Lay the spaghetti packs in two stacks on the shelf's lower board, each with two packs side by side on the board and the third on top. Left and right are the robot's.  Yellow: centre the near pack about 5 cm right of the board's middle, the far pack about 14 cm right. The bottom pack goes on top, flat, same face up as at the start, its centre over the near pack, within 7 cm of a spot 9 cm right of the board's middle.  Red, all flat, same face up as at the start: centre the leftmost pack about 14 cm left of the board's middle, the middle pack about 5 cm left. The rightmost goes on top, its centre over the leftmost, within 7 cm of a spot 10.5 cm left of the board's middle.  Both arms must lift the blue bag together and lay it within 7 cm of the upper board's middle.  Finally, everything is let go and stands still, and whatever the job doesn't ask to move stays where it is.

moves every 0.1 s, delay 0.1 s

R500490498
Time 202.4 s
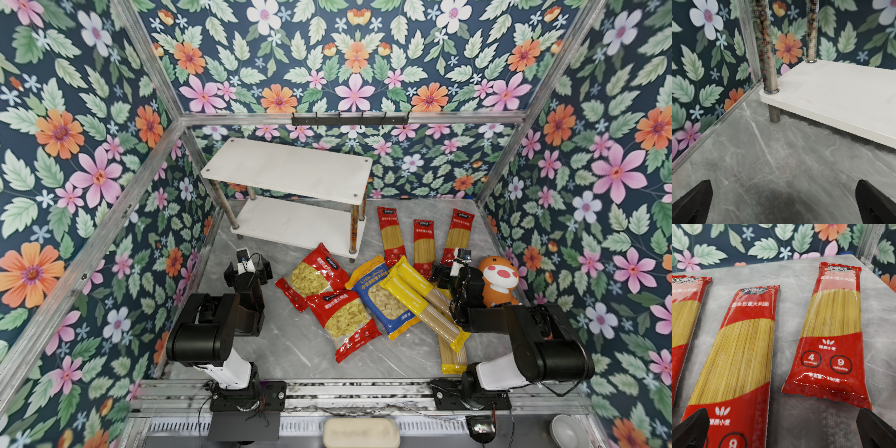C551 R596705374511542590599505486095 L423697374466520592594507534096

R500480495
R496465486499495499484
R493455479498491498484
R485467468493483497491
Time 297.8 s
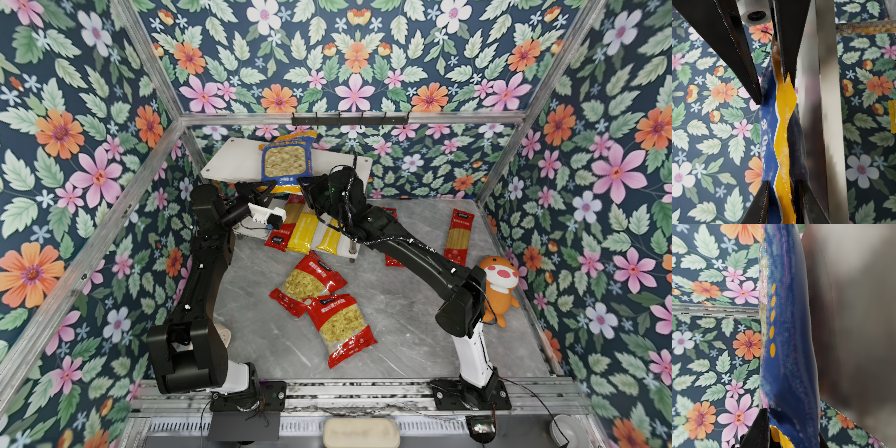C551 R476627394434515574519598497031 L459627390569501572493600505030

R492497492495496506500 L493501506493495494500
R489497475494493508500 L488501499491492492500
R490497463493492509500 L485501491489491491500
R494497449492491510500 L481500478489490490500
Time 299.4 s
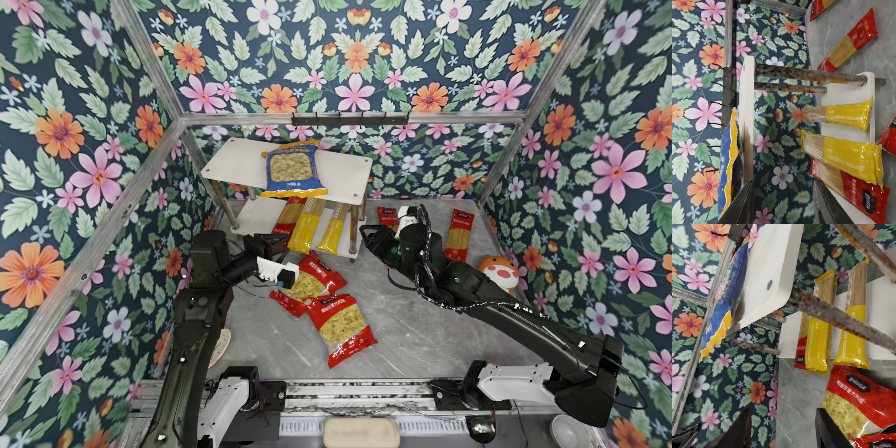C551 R523642357449537578562578503041 L471641348564535568494591459040

R537593480480489470500 L487548475452462493500
R531591503480490470540 L487546474454461494500
R525588519479490472540 L486544474455460496500
R514581536480490476535 L486543474457460497500
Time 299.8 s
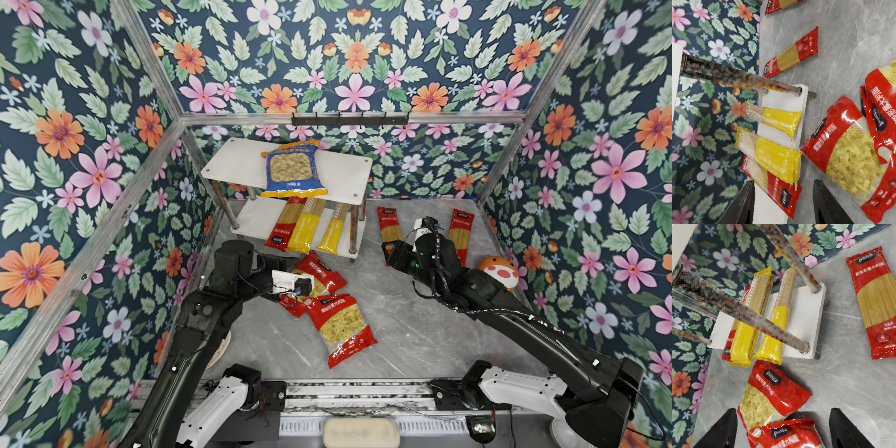C551 R539657359464553576583556501070 L476652338558556559500573431040

R506577545480490479514 L486541474458459498500
R499566551482490483507 L487540475459459499500
R497556555485491486500 L488540475459459500500
R497554557486492488500 L489538475461460501500
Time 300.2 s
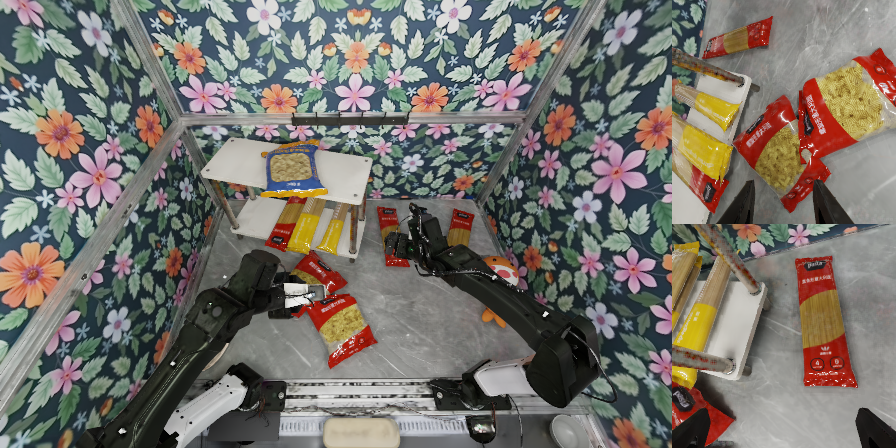C551 R551676381484570570598522500094 L480665325550577540513539409040

R499556557487494488500 L491536474463460502500
R500563554487495489500 L493542476468463503500
R501569551488497489500 L494551477471465505500
R496575535488498494500 L493560482478469506500
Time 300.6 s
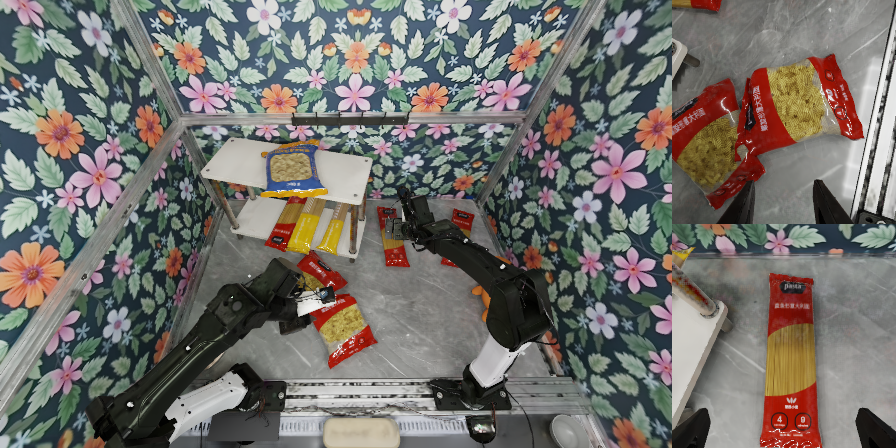C551 R556685400495574567600502504094 L484675316546586523525512404040

R491578521489499499500 L496557490486472505500
R486569505490500505500 L498552498494475503500
R482559498492502508500 L500546504499476502500
R482549493491503510500 L499534510502477502500
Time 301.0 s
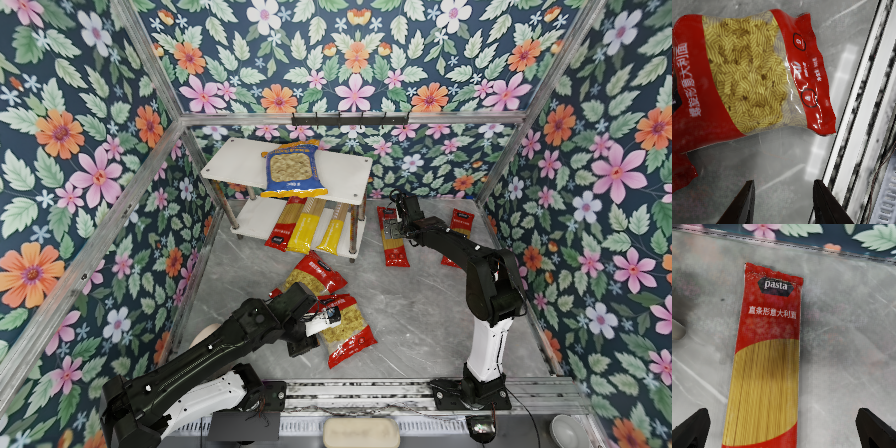C551 R559698410503575566599489508094 L485694307541591510530496405040

R482545489490503511500 L498524515503477502500
R482544487489503512500 L496512519504478503500
R482544486488503512500 L493506518504478504500
R482545485487503512500 L489504517503479505500
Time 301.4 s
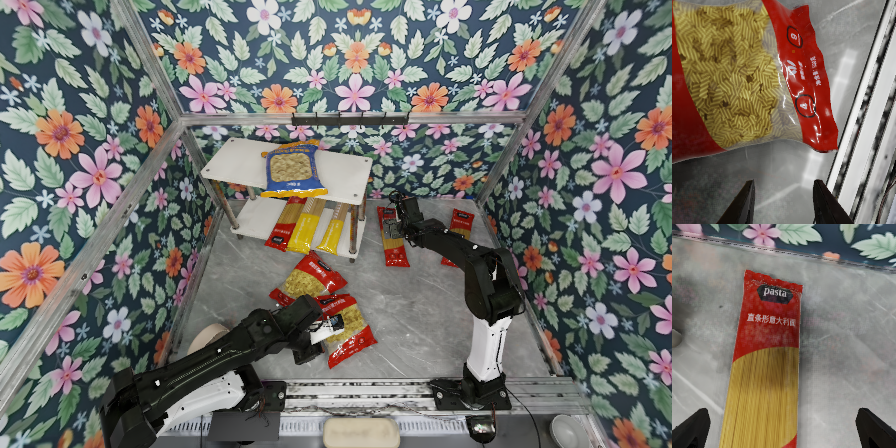C551 R559698412503573568599488508094 L488701306543590511532496405040

R482544485487503512500 L486505516502480506500
R484541485488504512500 L485506515501480506500
R487530487490504511500 L484506514501480506500
R489515491494504510500 L485506513500481506500
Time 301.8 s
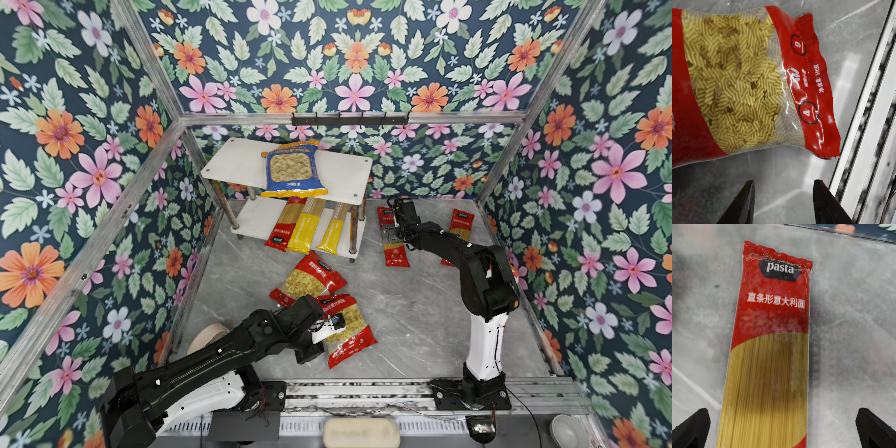C551 R558707410502578562599491508094 L489701307543589513534497406040

R490503495497504508500 L487504511500483505500
R493500497499503506500 L489503509500486504500
R496499498499503503500 L491503506500489503500
L494502504499492502500
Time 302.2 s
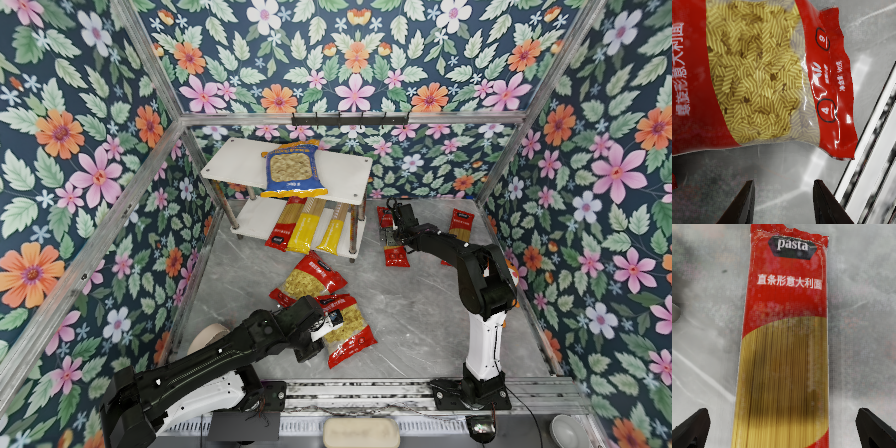C551 R555710408498580559600498506094 L487702309539590518543500410040

R501498501 L496502502499495501500
R501498502 L498501500
R501497503
R501497503
